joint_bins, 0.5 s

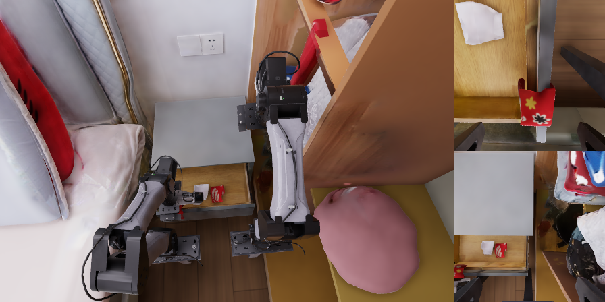R joints -2 81 110 -92 -1 -2, 280 -164 334, 45 1 -89, 1 -100 -1, 92. L joints -9 66 30 -51 1 82, 152 142 19, 3 0 -100, -100 1 -3, 91. Camera -111 -44 903, 47 -2 -88, -8 -100 -2

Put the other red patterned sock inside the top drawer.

128 128 128 128 128 128 255 127 127 128 127 128 126 255
